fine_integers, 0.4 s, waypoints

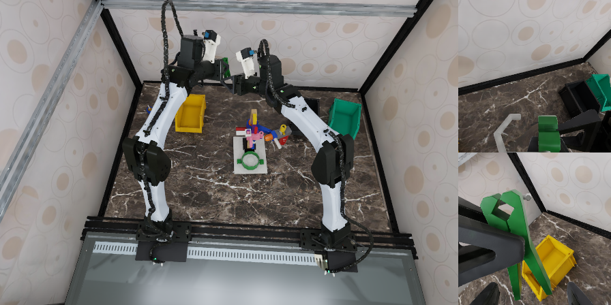R 493 87 307, 47 83 -31, 69 -56 -45, 57. L 511 102 351, 68 -55 -48, -44 -83 33, 12. Camera -156 48 978, 46 3 -89, 5 -100 0
49315,8702,30681,-19600,-5681,-10605,5737,51079,10169,35139,23075,-3359,11848,1221

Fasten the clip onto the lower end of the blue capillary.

47693,5186,35035,-18685,-5330,-11804,5766,51129,10087,35073,22834,-2013,11221,0
